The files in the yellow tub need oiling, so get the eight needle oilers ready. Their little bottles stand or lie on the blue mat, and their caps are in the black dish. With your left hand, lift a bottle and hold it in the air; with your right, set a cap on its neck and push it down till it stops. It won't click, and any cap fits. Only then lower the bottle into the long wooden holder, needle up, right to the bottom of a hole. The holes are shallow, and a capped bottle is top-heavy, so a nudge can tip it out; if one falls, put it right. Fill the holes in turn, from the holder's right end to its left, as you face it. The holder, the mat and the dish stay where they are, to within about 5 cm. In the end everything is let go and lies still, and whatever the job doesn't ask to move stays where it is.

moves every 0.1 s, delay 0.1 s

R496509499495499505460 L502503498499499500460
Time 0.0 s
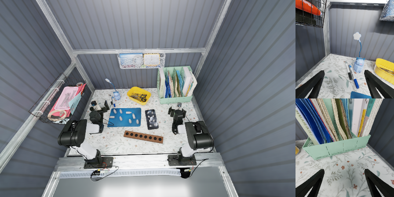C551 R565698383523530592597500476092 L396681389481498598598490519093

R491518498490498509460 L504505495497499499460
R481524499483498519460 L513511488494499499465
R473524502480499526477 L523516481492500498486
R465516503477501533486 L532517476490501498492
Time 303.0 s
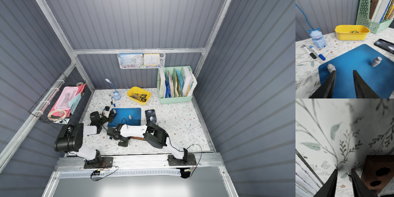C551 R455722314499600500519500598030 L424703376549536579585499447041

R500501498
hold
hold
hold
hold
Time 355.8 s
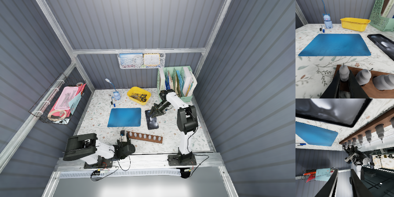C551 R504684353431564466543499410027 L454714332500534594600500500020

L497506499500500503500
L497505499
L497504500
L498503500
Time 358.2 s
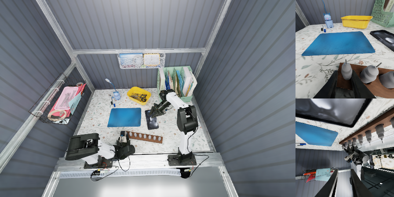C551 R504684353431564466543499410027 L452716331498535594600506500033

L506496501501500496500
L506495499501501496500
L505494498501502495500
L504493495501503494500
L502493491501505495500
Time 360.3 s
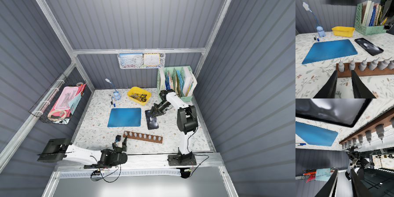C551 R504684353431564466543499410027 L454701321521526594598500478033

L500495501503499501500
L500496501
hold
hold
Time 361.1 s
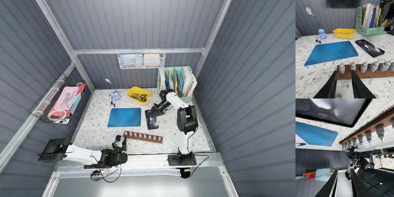C551 R504684353431563466543499410027 L454700322519523595598502479033

hold
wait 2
L499502500
hold
hold
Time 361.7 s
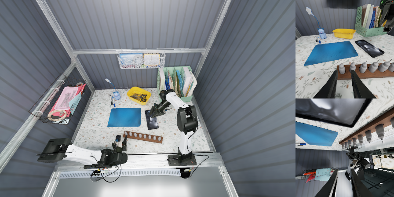C551 R504684353431563466543499410027 L454699322520523595598502479033

L499502499
L499502499
L499502500
L499502500
L499502500
hold
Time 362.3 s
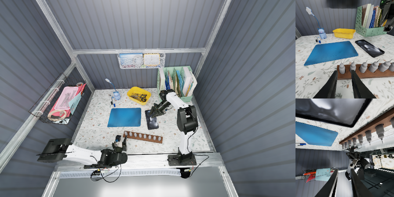C551 R504684353431563466543499410027 L454700322520523595598502479033

done
